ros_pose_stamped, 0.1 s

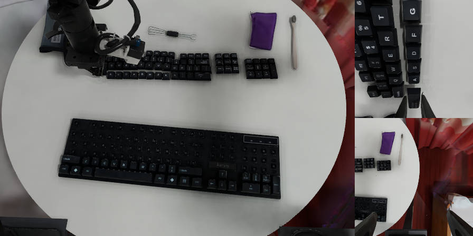R 280 -354 295, 45 2 -89, -1 -100 -3, 92. L 376 188 33, -1 1 -100, -100 1 1, 17. Camera 26 -13 535, 42 3 -91, 3 -100 -2
right_pose: {position: {x: 0.2799, y: -0.3540, z: 0.2954}, orientation: {x: -0.972, y: 0.007, z: -0.234, w: 0.013}}
right_gripper: {position: 0.0918}
left_pose: {position: {x: 0.3757, y: 0.1877, z: 0.0328}, orientation: {x: 0.703, y: -0.711, z: -0.010, w: 0.001}}
left_gripper: {position: 0.0166}

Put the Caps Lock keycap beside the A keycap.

right_pose: {position: {x: 0.2798, y: -0.3538, z: 0.2957}, orientation: {x: -0.972, y: 0.006, z: -0.234, w: 0.013}}
left_pose: {position: {x: 0.3749, y: 0.1884, z: 0.0260}, orientation: {x: 0.703, y: -0.711, z: -0.011, w: 0.002}}
left_gripper: {position: 0.0134}
